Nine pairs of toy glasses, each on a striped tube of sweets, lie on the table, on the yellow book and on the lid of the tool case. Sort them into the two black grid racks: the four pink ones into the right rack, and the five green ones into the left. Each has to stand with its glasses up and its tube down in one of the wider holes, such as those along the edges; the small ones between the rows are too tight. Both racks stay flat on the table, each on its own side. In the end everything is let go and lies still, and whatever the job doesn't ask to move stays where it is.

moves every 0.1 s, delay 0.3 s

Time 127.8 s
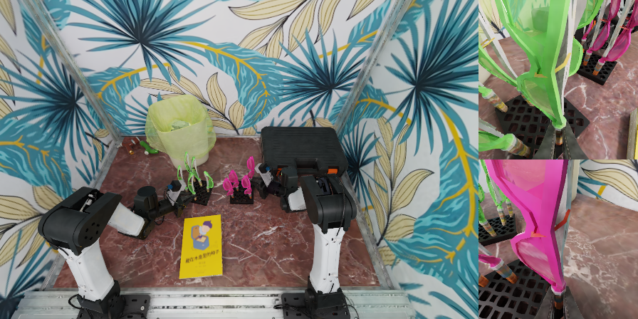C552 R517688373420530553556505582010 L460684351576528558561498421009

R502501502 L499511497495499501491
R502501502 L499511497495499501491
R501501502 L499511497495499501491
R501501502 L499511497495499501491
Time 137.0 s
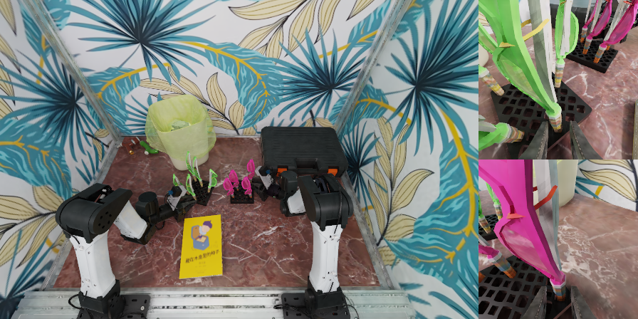C552 R517690372422529555558503581025 L459691350576530558561497421025

R528483486500499496500 L475478478498501502500
R533475489498498492500 L476469476494504504500
R527473494498497491500 L485466479495506504500
R518479485497496492500 L490474475496507502500
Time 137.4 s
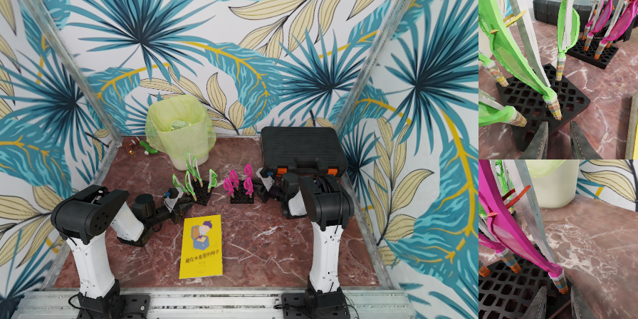C552 R519690370422529555558503581025 L455691347574533559564495423025

R512490479496496494500 L493493469493506500500
R510493476496497496500 L494498469493505499500
R509493479497497497500 L497492477497505498500
R506490488501498502500 L501485493506504497500
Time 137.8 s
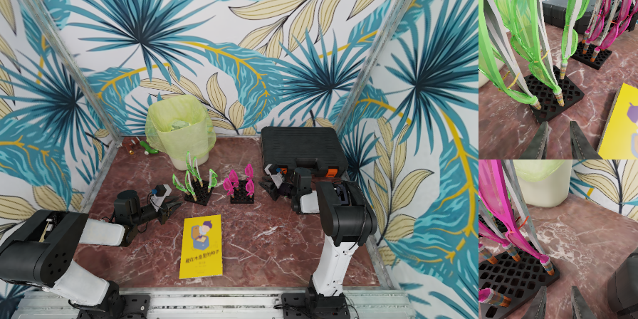C552 R528682367425536555559499581025 L447682340572539557564493424025

R504488495504498505500 L503485503511504495500
R502487498505498508500 L505485508514503495500
R502486502505499508500 L504482511514503495500
R501488503505499507500 L505477514516503495500
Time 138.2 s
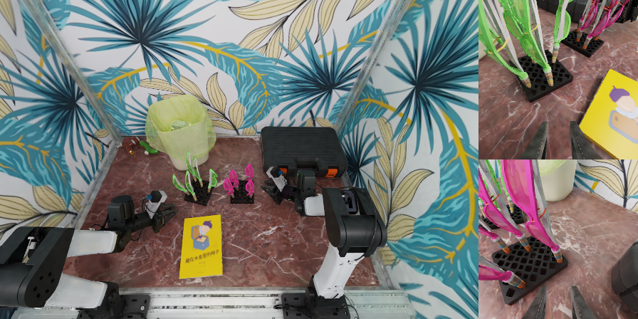C552 R530682363425539554558500581025 L445683335572542555564489424025

R501493502504499506500 L506476515516503495500
R502495501503499506500 L506478515515503495500
R503496501502500506500 L506477514514503496500
R503496500502500504500 L506476511513504496500
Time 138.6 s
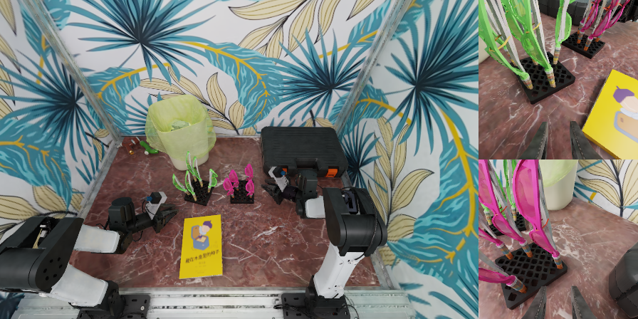C552 R530678363423531555558499582025 L445684337573538557564491424025

R503496500501499503500 L506476510512504497500
R502497500 L506479508511504497500
R503498500 L506480508510504497500
R502499500 L505481507509504497500
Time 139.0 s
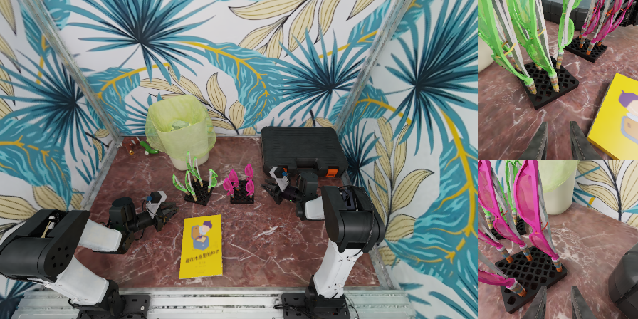C552 R530678363422528556558499582025 L445683338573535559564493424025

L505481507509504497500
L504483506508503498500
L503488504506502499500
L502493502503501499500
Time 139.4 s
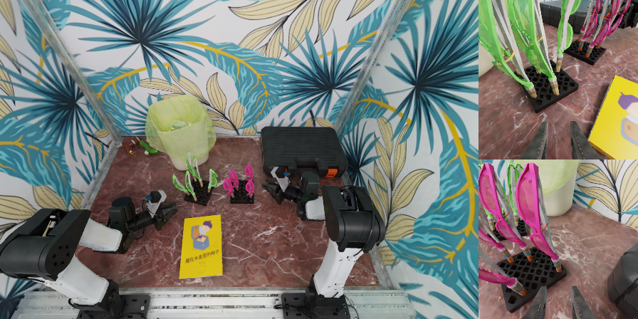C552 R530678363421527555557500582025 L446681339575532558563495422025

L501496501
L500498501
hold
hold
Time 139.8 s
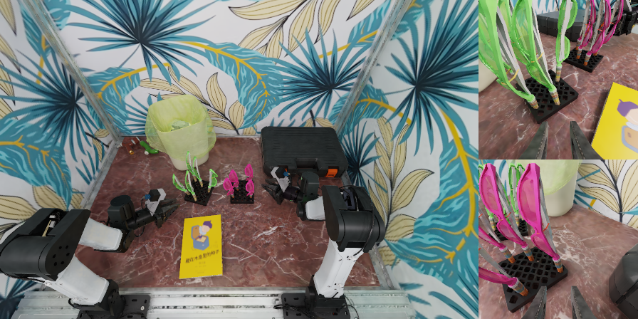C552 R530678363421526555557500582025 L446678340576528559561498421025

hold
hold
hold
hold
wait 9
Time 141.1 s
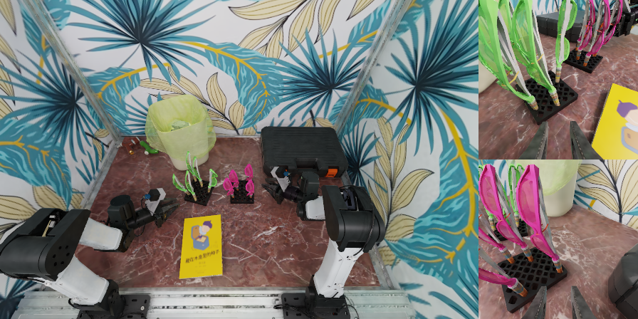C552 R530677363421526555557500582025 L446678340576528558561498421025

done
